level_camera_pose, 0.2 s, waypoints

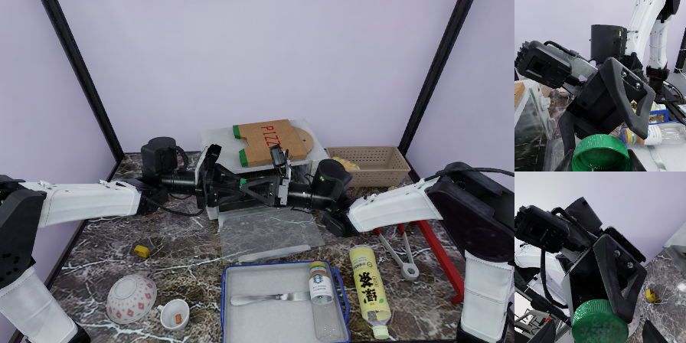R -30 446 447, -99 -12 7, -4 76 65, 63. L -47 444 451, 100 8 -6, -6 1 -100, 38. Camera 684, -1 66 75, 100 2 0
R492611362401488507496576565063 L488611363600508494494501400038

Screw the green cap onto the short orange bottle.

R492611362401488507496576565064 L488611363600508494494500400000
